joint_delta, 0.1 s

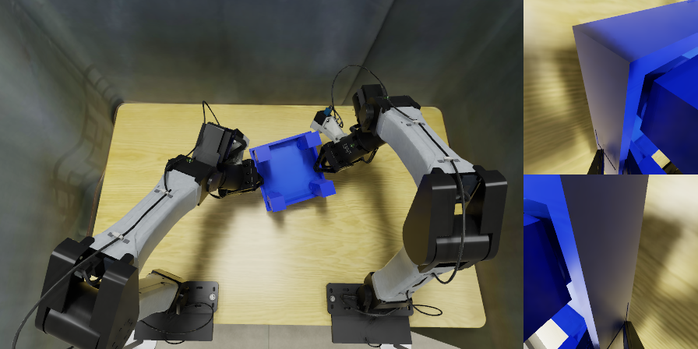R joints 4 107 76 -64 -32 -26, 308 -118 85, -12 52 -85, 44 -74 -51, 21. L joints -21 84 48 -29 29 -32, 267 39 87, 16 -59 -79, 2 -80 60, 15. Camera 39 25 781, 33 1 -94, 1 -100 0

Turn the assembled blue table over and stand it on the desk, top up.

R493408441601450529493 L501452497542436579494
